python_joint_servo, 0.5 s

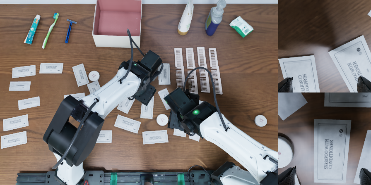R joints 37 79 43 -47 8 47, 204 -129 59, 18 -3 -98, -20 -98 0, 62. L joints -37 111 78 -50 -1 -3, 312 26 54, 11 -5 -99, -54 -84 -2, 61. Camera 30 35 891, 32 -1 -95, 0 -100 1
right.servo_j([0.645, 1.373, 0.759, -0.820, 0.131, 0.817])
right.gripper.move(0.062)
left.servo_j([-0.646, 1.943, 1.367, -0.869, -0.017, -0.058])
left.gripper.move(0.061)

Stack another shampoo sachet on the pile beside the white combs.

left.servo_j([-0.564, 1.614, 1.035, -0.841, 0.069, 0.431])
left.gripper.move(0.062)
